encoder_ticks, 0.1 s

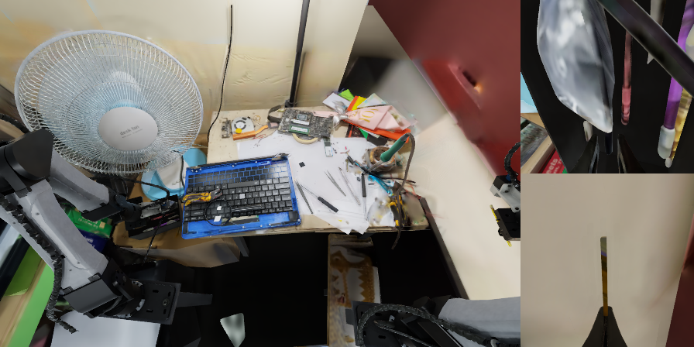R joints -46 99 63 -44 7 -49, 217 -569 44, 3 -22 -98, 3 -97 22, 2. L joints 31 130 36 18 2 99, 254 456 -165, 23 10 -97, -90 -36 -25, 20. Camera 27 -15 590, 50 8 -86, 9 -100 -4
1520,3172,2760,1553,2132,1489,2,2397,3524,2455,2258,2069,3169,20

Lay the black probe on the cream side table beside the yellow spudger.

1517,3174,2758,1534,2136,1490,0,2397,3524,2455,2258,2069,3170,19
